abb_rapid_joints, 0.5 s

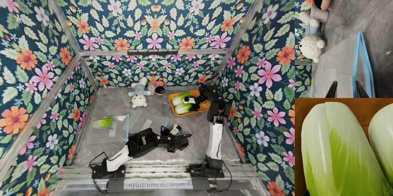R joints -9 142 122 -76 -33 -102, 463 -285 52, -1 56 -83, 100 3 1, 70. L joints -73 134 87 -36 -67 -13, 278 -58 41, 90 25 -37, -24 -41 -88, 25. Camera -124 52 890, 64 1 -77, 0 -100 -1
T_ROB_R: MoveAbsJ [-9.2,142.0,122.5,-76.1,-33.2,-102.1], vmax, fine, tool0;
T_ROB_R: g_MoveTo 70.3;
T_ROB_L: MoveAbsJ [-73.0,134.1,86.6,-36.4,-67.3,-13.4], vmax, fine, tool0;
T_ROB_L: g_MoveTo 25.5;

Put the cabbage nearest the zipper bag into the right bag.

T_ROB_R: MoveAbsJ [-10.2,125.7,107.7,-68.1,-36.4,-101.7], vmax, fine, tool0;
T_ROB_R: g_MoveTo 65.0;
T_ROB_L: MoveAbsJ [-73.0,125.4,85.0,-38.9,-61.2,-14.1], vmax, fine, tool0;
T_ROB_L: g_MoveTo 3.4;
